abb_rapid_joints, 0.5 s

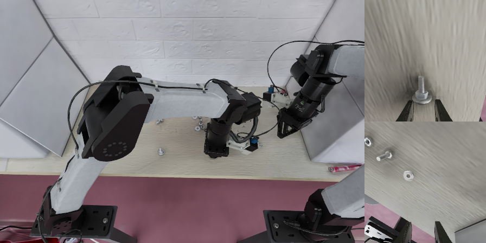R joints 0 96 67 -72 -8 -36, 246 -288 75, -18 14 -97, 55 -81 -22, 28. L joints -62 131 105 -64 1 35, 205 -76 17, -1 0 -100, -99 11 1, 26. Camera -85 12 569, 60 3 -80, 3 -100 -1
T_ROB_R: MoveAbsJ [-0.2,96.0,67.2,-72.0,-7.8,-35.7], vmax, fine, tool0;
T_ROB_R: g_MoveTo 27.8;
T_ROB_L: MoveAbsJ [-61.7,130.6,104.8,-64.3,0.6,34.6], vmax, fine, tool0;
T_ROB_L: g_MoveTo 25.8;

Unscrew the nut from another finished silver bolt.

T_ROB_R: MoveAbsJ [-0.2,96.1,67.5,-72.3,-7.8,-35.9], vmax, fine, tool0;
T_ROB_L: MoveAbsJ [-61.7,130.7,104.2,-63.9,0.1,34.7], vmax, fine, tool0;
T_ROB_L: g_MoveTo 25.2;
